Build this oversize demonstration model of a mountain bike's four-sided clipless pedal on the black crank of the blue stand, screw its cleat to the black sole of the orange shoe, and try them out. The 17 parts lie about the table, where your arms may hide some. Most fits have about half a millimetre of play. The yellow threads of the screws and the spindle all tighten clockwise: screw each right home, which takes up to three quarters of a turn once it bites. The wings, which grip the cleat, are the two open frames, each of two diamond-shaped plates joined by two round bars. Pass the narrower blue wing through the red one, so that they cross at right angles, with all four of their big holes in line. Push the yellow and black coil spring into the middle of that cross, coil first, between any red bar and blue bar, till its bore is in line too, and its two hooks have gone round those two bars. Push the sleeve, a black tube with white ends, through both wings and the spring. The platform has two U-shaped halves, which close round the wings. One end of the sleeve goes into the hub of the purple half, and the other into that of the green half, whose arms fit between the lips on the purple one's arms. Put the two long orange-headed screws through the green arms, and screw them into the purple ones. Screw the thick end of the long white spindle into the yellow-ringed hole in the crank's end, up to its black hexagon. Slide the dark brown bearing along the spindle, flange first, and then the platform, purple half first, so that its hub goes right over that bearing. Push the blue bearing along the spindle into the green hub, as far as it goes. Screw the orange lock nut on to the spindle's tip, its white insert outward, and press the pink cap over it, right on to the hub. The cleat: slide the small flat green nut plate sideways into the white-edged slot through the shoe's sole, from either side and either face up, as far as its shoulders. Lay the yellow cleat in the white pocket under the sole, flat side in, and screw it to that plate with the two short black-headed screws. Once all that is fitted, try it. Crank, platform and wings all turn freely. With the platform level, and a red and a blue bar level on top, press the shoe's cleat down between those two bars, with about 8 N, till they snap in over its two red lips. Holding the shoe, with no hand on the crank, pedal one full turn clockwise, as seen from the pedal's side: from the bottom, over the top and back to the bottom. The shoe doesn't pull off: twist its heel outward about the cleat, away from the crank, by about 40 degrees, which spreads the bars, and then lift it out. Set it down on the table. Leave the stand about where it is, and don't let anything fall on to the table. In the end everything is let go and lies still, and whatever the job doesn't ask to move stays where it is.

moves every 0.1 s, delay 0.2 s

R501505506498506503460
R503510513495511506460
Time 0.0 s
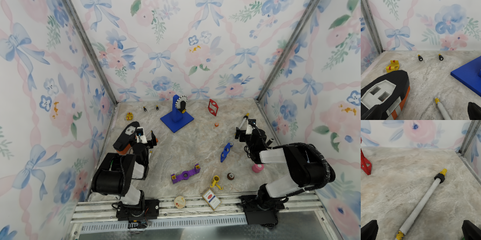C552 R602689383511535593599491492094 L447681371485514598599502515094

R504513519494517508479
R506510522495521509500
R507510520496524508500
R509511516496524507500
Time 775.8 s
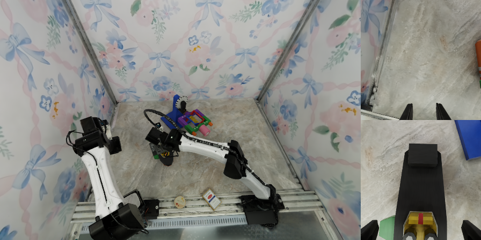C552 R476683352476584549590500543092 L422656333485590541595501531025

L496493503506496501500
L496493504505497502500
L496494504505497502500
L496494504505497502500
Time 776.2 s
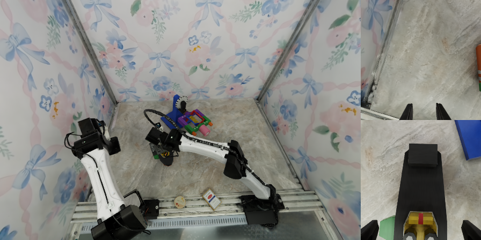C552 R476683352476584549590500543092 L421656332484589542593500536025

L496494503504498502500
L497496502503499502500
L498498501
hold
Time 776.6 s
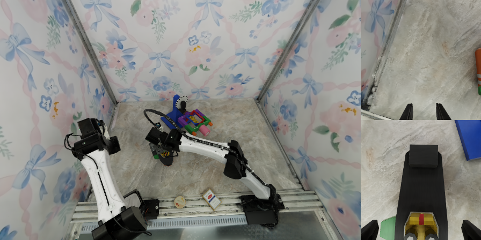C552 R476683352476584549590501543092 L421655332482587545593499537025

hold
hold
hold
hold
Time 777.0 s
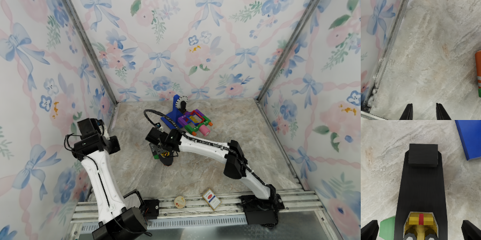C552 R476683352476584549590500543092 L421654333482587546593500537025

R498509507501501500500
R496519514502502500500
R497519514
R497525515501503499500
R498529516500503498500
R498529517500503498500
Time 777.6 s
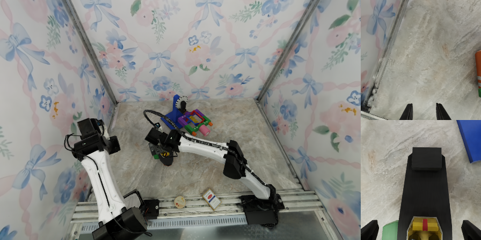C552 R474685353474583550590502543092 L421654333482587546593499537025

R498525518500503498500
R498514516
R497508515
R498507513
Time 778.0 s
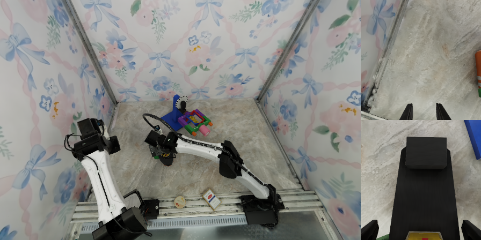C552 R473693355478584550591500542092 L421654333482587546593500537025

R498510513
R499513514
R499514514
R499513514
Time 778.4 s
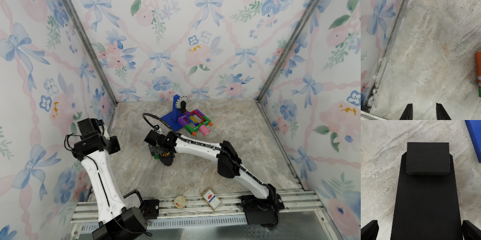C552 R472694356477583550591500541092 L421654333482587546593500538025

R498511513
R498508511
R499506510
R500504509
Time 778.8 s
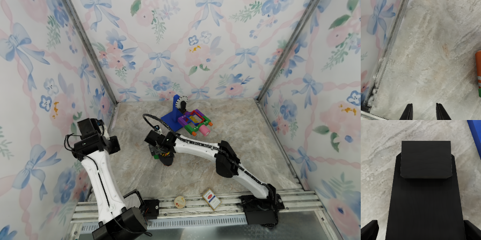C552 R472697358478584550592500540092 L421654333482587546593500538025

R500504509
R500504508
R500504509
R501505507
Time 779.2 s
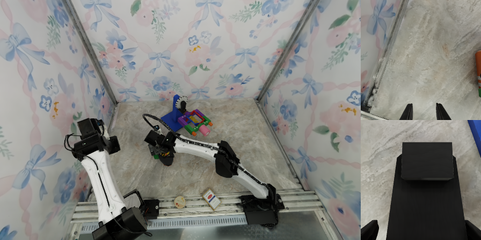C552 R472697358477583550592501540092 L421654333482587546593500538025

R502505504
R501503501
hold
hold
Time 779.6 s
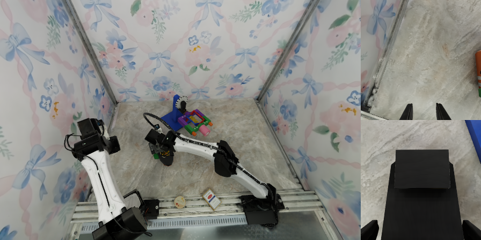C552 R472698361478583551592500540092 L421654333482587546593500538025

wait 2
R499500499500499500460
R500500499500500500460
R500500499500500501460
R500500499500500501460
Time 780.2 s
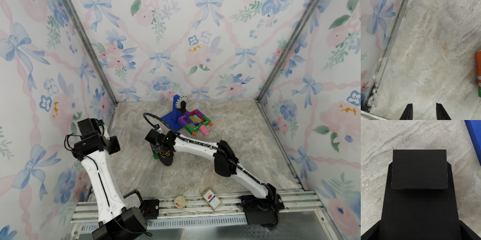C552 R472698361478583551592500540077 L421654333482587546593500538025

R500500499500500501460
hold
hold
hold
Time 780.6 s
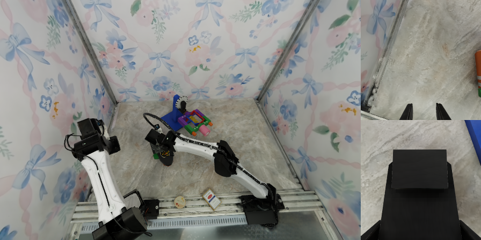C552 R472698361478583551592500540078 L421654333482587546593500538025

hold
hold
hold
R505487495
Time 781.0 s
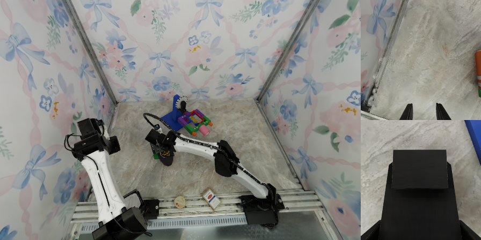C552 R472698361478583551592500540078 L421654333482587546593500538025

R510474491500499500490
R516461487
R514461489
R515448489502497502490
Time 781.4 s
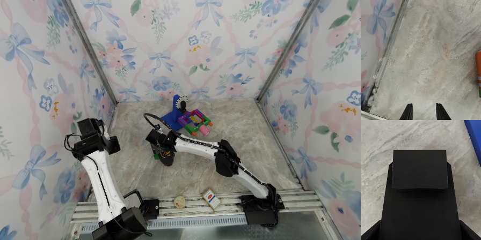C552 R473698360478583551592500540078 L421654333482587546593500538025

R515436490504495505490
R518424490506493508490
R508426496507494510490
R499434502507496511490
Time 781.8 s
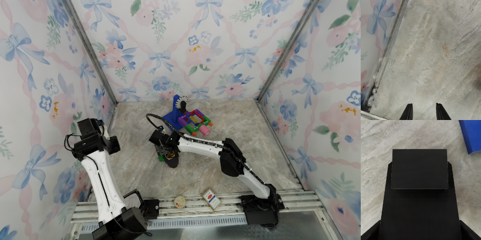C552 R481696356482586548591496542078 L421654333482587546593500538025

R497434503510493512490
R503433500511489512490
R507427498512487513490
R501427503511490514490
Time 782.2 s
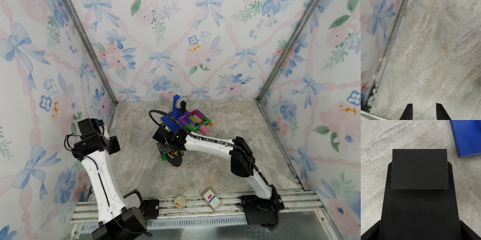C552 R484687354477585548588497548078 L421654333482587546593500538025

R499421506515488517490
R503422504517486517490
R506432501515487514490
R507425499517485515490
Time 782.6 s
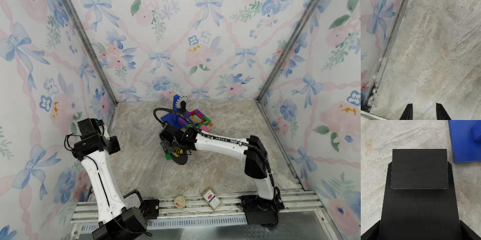C552 R488678352467581548582499557078 L421654333482587546593500538025

R506420499520484518490
R504428499518486517490
R508425498521486517490
R508423497523484518490
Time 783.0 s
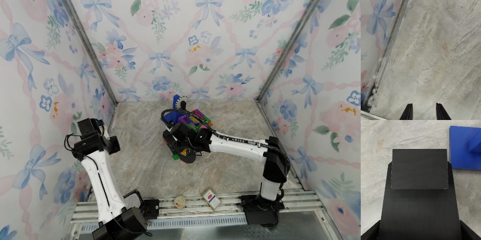C552 R495670349457576549573497568078 L421654333482587546593500538025

R506433498520488516490
R506432498521488517490 L512499510501503494540
R505431498523488518490 L524499519502506488540
R506436496522488517490 L526499522502506487540
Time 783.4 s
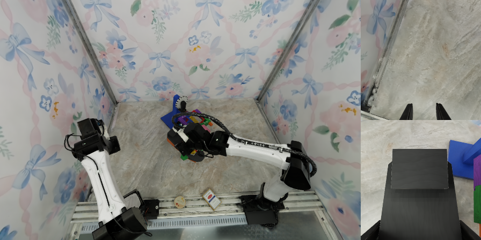C552 R501663346447568550564493577078 L421654333482587546593500538034

R506435496524488517490 L533495526503507484520
R503433498526488518490 L537492527504507482511
R501436499524489518490 L533490524504506483500
R498439501526489518490 L536491522503506481500
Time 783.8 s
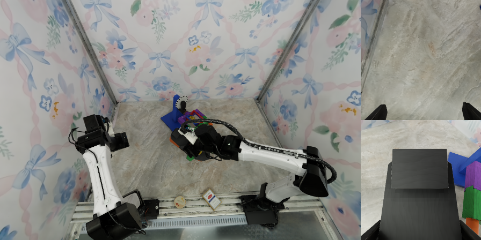C552 R507660344438560551555486582078 L428656338495588546594489531083

R495439503528489519490 L540491522502506480500
R493441504526491518490 L537491519501506482500
R492440505528490518490 L540491518500506481500
R491436506530490520490 L543490517499506480500
